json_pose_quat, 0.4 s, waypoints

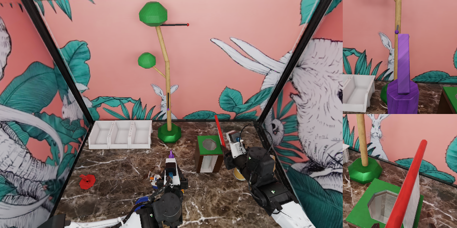R 349 -200 298, 92 25 -31, 31 -94 17, 41. L 263 22 321, 100 2 2, 2 -100 4, 18. Camera -48 15 882, 70 1 -71, 0 -100 -1
{"right": {"position": [0.349, -0.200, 0.298], "rotation": [0.026, -0.789, -0.178, -0.587], "gripper": 0.041}, "left": {"position": [0.263, 0.022, 0.321], "rotation": [0.007, 0.700, 0.019, 0.714], "gripper": 0.018}}

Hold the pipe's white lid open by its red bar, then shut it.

{"right": {"gripper": 0.040}, "left": {"position": [0.263, 0.013, 0.320], "rotation": [-0.012, 0.702, 0.020, 0.712], "gripper": 0.000}}
